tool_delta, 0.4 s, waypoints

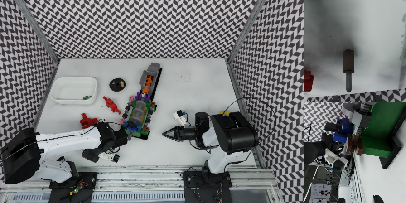R 71 810 309, -99 12 2, 12 96 25, 25. L -274 813 233, -51 85 12, -30 -4 -95, 32. Camera 880, 1 85 52, 100 -1 0

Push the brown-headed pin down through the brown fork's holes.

R500500500500500500499 L515491531505503500499
